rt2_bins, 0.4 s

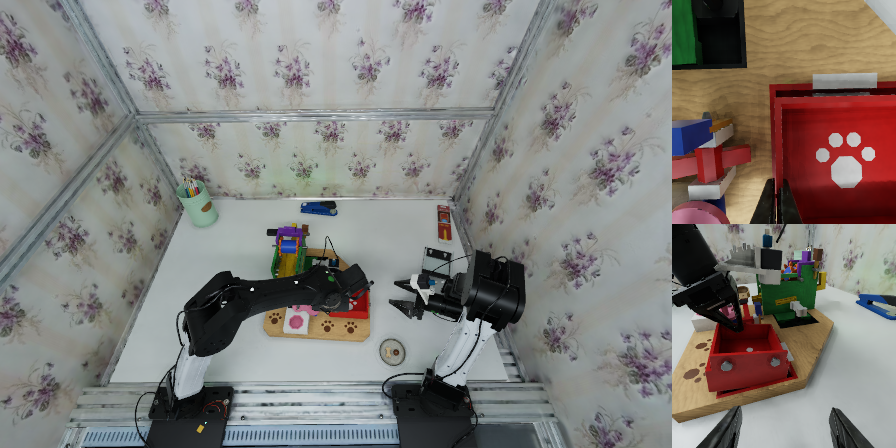R 276 -245 76, 36 92 -13, 93 -36 -2, 61. L 259 -50 55, 34 -1 -94, -7 -100 -1, 4. Camera -127 -60 887, 64 -1 -77, -1 -100 0

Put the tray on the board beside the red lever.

0 128 128 128 128 128 128 81 134 127 129 126 122 130 255
